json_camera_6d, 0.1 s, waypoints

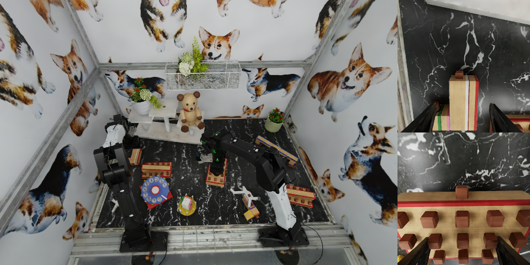R 100 192 911, 5 68 73, 20 -72 66, 77. L -381 86 994, 0 45 90, 100 -3 1, 64. Camera 884, 0 -65 -76
{"right": {"position": [0.100, 0.192, 0.911], "rotation": [-0.978, -0.118, 0.172, 0.204, -0.719, 0.664], "gripper": 0.077}, "left": {"position": [-0.381, 0.086, 0.994], "rotation": [-0.028, -0.895, 0.446, 1.000, -0.027, 0.009], "gripper": 0.064}}

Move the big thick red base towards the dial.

{"right": {"position": [0.082, 0.191, 0.882], "rotation": [-0.995, -0.065, 0.072, 0.096, -0.755, 0.648], "gripper": 0.036}, "left": {"position": [-0.382, 0.086, 0.994], "rotation": [-0.031, -0.898, 0.438, 1.000, -0.029, 0.011], "gripper": 0.064}}
